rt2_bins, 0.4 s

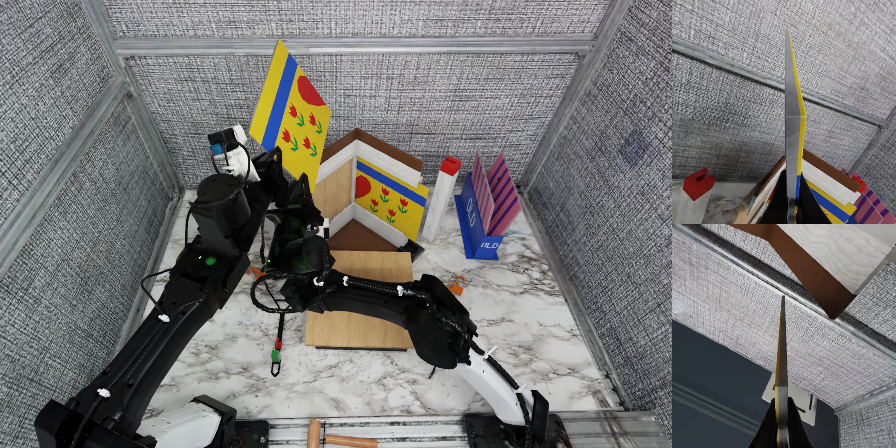R 390 125 374, 94 -18 29, 29 87 -40, 6. L 374 168 453, 96 -27 10, -29 -87 41, 6. Camera -151 66 873, 65 -1 -76, -2 -100 0

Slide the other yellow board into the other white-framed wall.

0 128 128 128 128 128 128 174 128 128 127 128 130 128 255
